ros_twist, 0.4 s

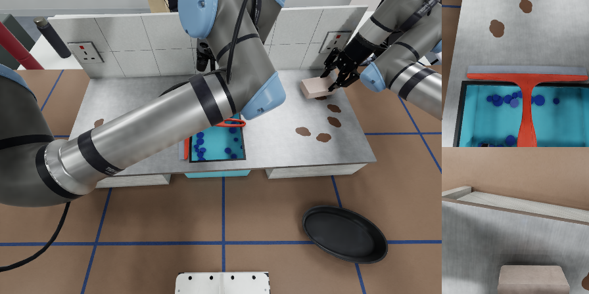R 710 -389 162, -7 33 -94, -98 -21 0, 58. L 549 -1 241, -3 28 -96, 100 4 -2, 80. Camera 154 -2 700, 49 0 -87, -2 -100 -1

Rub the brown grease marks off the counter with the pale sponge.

right_twist: {linear: {x: -0.027, y: -0.005, z: -0.019}, angular: {x: 0.00, y: 0.00, z: 0.00}}
right_gripper: {position: 0.019}
left_twist: {linear: {x: -0.032, y: 0.007, z: 0.004}, angular: {x: -0.13, y: -0.03, z: 0.00}}
left_gripper: {position: 0.080}
